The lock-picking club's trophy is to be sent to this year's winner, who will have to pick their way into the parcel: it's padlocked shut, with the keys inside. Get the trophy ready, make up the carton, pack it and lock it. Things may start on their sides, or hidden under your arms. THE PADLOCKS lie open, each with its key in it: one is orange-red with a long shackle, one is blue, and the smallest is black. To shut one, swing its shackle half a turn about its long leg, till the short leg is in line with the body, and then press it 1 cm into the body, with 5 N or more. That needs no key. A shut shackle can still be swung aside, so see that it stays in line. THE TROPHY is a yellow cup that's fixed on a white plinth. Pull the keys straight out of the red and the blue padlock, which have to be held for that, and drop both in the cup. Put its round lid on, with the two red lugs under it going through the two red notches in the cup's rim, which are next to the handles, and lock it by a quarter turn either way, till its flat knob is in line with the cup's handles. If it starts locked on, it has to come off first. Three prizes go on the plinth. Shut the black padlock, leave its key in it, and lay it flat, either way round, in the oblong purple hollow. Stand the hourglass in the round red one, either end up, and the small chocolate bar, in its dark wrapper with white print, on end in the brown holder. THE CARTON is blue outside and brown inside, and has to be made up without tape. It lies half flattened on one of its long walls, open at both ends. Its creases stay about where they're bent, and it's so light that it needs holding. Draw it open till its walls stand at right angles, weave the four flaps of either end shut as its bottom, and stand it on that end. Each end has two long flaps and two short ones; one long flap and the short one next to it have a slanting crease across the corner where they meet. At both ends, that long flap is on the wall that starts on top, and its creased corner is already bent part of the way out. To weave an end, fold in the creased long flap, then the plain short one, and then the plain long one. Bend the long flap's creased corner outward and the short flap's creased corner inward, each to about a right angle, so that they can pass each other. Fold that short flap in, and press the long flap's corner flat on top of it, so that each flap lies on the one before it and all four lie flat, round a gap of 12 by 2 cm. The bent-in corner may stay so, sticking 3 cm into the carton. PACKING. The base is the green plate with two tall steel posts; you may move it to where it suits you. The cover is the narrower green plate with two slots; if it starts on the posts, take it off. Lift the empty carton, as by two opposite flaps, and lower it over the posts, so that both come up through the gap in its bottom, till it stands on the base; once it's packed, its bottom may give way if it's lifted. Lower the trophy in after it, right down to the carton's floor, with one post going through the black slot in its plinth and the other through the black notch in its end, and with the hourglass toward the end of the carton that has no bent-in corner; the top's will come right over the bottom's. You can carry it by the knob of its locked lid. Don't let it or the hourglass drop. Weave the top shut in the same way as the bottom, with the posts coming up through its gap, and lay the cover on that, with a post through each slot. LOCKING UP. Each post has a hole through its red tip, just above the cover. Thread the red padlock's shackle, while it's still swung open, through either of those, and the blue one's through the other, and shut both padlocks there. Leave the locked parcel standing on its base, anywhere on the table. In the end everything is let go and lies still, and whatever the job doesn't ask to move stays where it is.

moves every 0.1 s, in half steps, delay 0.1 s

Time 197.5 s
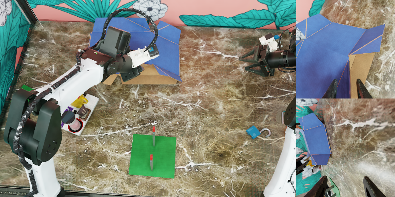C565 R579697375425561526558579479056 L488689369546577543533531411032

L501502492
L500502494
L500502494
L500502494
L500502494
L500502494
L500502494
L500502496
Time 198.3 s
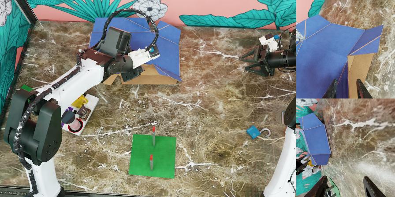C565 R579697375425561526558579479056 L488689369547577543533530410032

hold
hold
hold
L500486500504500498468
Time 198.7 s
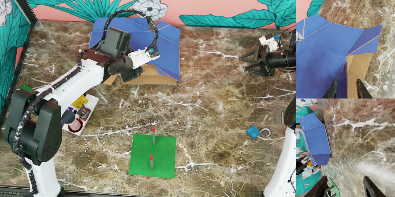C565 R579697375425561526558579479056 L488690368547578542532529410032

L502472504508500495468
L500474504508500495488
L498474504508498497500
L504470504506490502500
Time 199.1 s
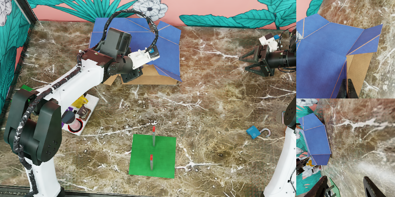C565 R579697375425561526558579479056 L488690368547578542532529410002

L508466501504480506500
L538458495510470505498
L559452490514462503498
L571458477512460503498
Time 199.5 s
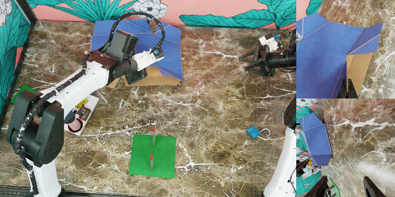C565 R579697375425561526558579479056 L493690366543579544537529412002

L570464473510458503498
L565464478510456501498
L563470482510452501498
L561482484508450501498
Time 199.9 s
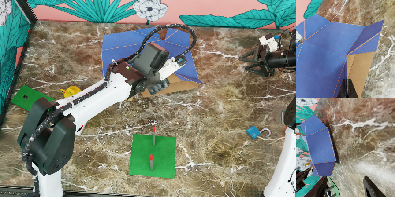C565 R579697375425561526558579479056 L508687357536579550547531418002

L561496482506450504498
L561504478504452504498
L561504478504452504498
L574506473498458494498
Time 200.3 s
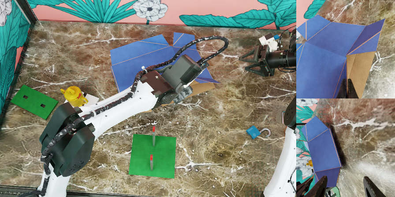C565 R579697375425561526558579479056 L522687350527579556560532426002

L588510470493464484498
L559488488477472457498
L531466510463478434498
L506456524455482423498
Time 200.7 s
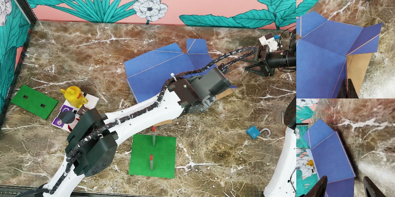C565 R579697375425561526558579479056 L537689342529580552570519431002

L498440534454484417498
L504426530456488415498
L517424519460492413498
L517432513460494417498
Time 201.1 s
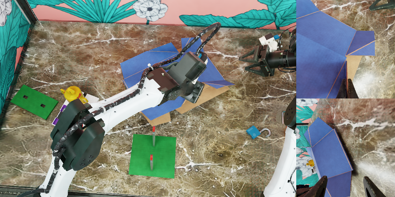C565 R579697375425561526558579479056 L534690346551579534577476441002

L513438515460492421498
L503450514468490438498
L495460514473488454498
L495460512486490471522
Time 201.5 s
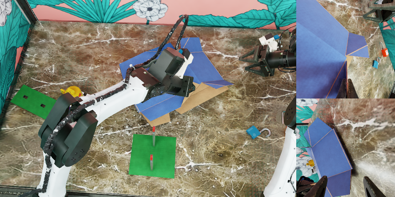C565 R579697375425561526558579479056 L532691346570568521569442457002

L497458512495492482522
L487448509503496490516
L474442504508498493500
L464436498508500493500
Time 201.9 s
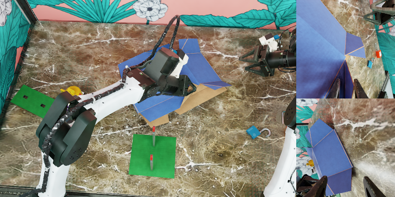C565 R579697375425561526558579479056 L531691345574565518567435464023

L458436495506500496500
L468450498506500496500
L480466501506502498500
L488478503506502500500
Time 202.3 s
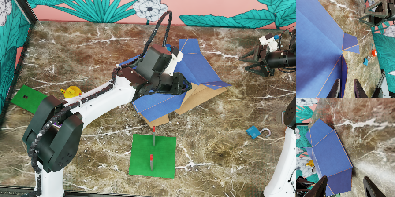C565 R579697375425561526558579479056 L527685344575563519565433464023

L490482507506502500500
L493480509508500499500
L493480509508500499500
L493480509508500499500
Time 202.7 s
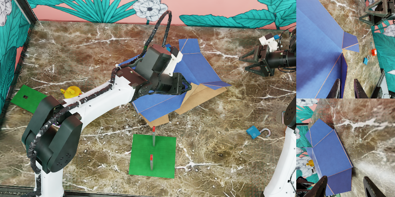C565 R579697375425561526558579479056 L527685343575564518565433464023

L493480509508500499500
L493480509508500499500
L493480509508500499500
L493480509508500497500
L495482508506500498500
L495486508
L498494506
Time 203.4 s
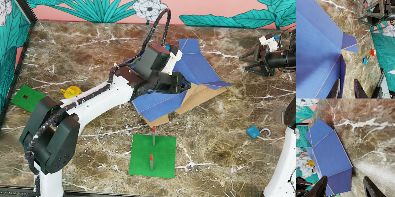C565 R579697375425561526558579479056 L526683344575563519565434463023

L498496504
L500496504
L498496504
L498496504
L500496504
L500494504
L500496504
L500496504
L500496504
L500496504
R479514513506498498460 L494466500498504498533
R458526527512496497460 L490436497494508496533
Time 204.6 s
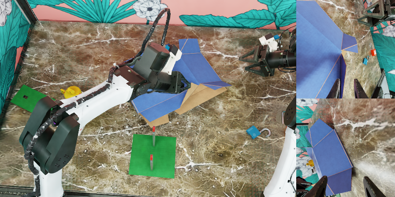C565 R579697375425561526558579479047 L526683344575563519565434463031

R440542528508498497464 L470402508495512488517
R424544527506498498484 L455376517497516480500
R441526522502500500500 L430406533494520476500
R469506516502504500500 L419446544490522477500
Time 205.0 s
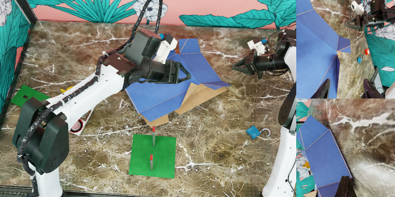C565 R570706376424561524558579480000 L520670348579559516560430462056

R495490514 L407482544488526477500
R506492506500504498500 L405500543486528477500
R506488504 L407522544486528475500
R506486504 L407538542484528473500
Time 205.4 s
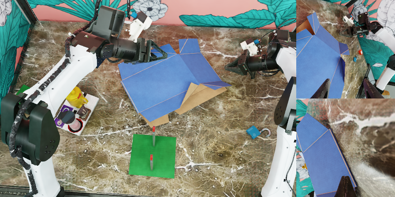C565 R566707377424561524557579480000 L503661360586549511549423458056

R506486506 L408554538484526473500
R506486506 L410560538484524471500
R507486508 L418576538490522473500
R507486508 L425588539496520474500
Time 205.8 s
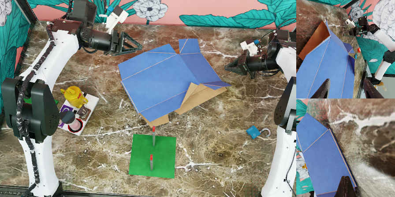C565 R566707377424561524557579480000 L485667371592540504538418457056

R507486508 L448606528501516482500
R509486507 L465616518503514488500
R507486508 L486586501503512492500
R506488506 L496548498505510492500
